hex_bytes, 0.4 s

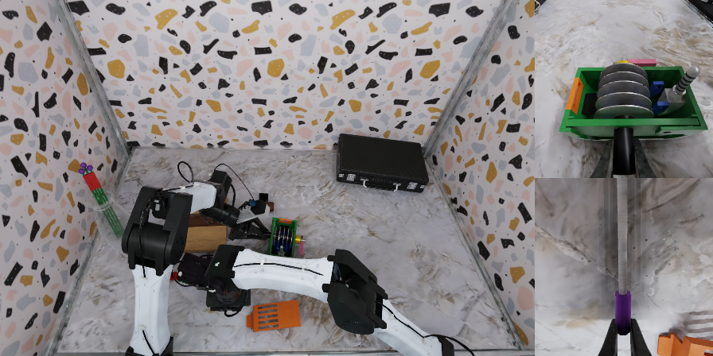R -69 819 304, 0 99 14, 100 -1 3, 11. L 12 795 487, 85 51 -14, -15 -1 -99, 18. Camera 848, 2 75 66, 100 -3 0

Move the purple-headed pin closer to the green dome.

7F37FB854800800800FFF800800800800800800DE5
